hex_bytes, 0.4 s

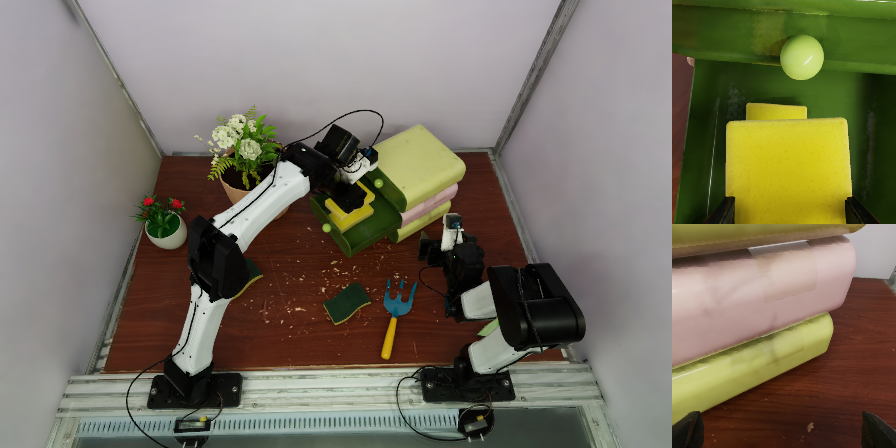R 272 827 519, -2 34 94, 100 -4 3, 89. L 34 724 567, 38 86 33, 62 2 -78, 54. Camera 920, -1 83 56, 100 1 0

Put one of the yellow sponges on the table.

80080080080080080000080C7F97FA7FE7F87F980B
